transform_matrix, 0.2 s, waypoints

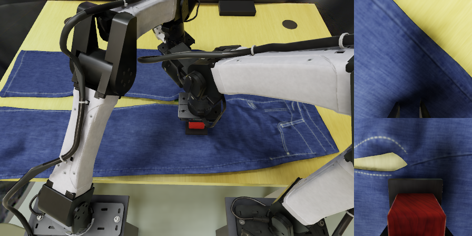R 258 -45 53, 27 -2 -96, -2 -100 1, 43. L 490 9 34, 23 -9 -97, 62 -76 21, 21. Camera -55 3 558, 52 1 -86, 2 -100 0
right matrix: 0.962 -0.022 0.271 0.258 -0.018 -1.000 -0.016 -0.045 0.271 0.010 -0.963 0.053; gripper: 0.043
left matrix: 0.752 0.619 0.226 0.490 0.649 -0.756 -0.087 0.009 0.117 0.212 -0.970 0.034; gripper: 0.021

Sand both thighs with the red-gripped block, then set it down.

right matrix: 0.967 -0.004 0.254 0.267 0.004 -1.000 -0.030 -0.047 0.254 0.030 -0.967 0.045; gripper: 0.000
left matrix: 0.755 0.624 0.203 0.487 0.648 -0.757 -0.083 0.010 0.101 0.194 -0.976 0.024; gripper: 0.020
